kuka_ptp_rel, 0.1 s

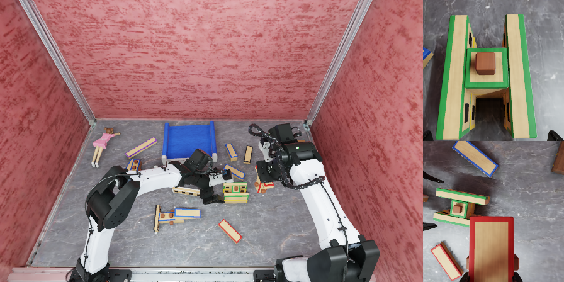R joints 9 78 80 -72 -5 0, 283 -246 214, 32 13 -94, 19 -98 -7, 31. L joints -43 121 81 -16 32 36, 308 -103 51, -1 -70 -71, -100 0 2, 88. Camera -126 -62 893, 64 0 -77, 0 -100 0

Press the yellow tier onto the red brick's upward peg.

R: GRIP(0.0)
L: PTP_REL {A1 -0.16, A2 0.48, A3 0.08, A4 0.49, A5 -0.07, A6 -0.18}
L: GRIP(89.7)
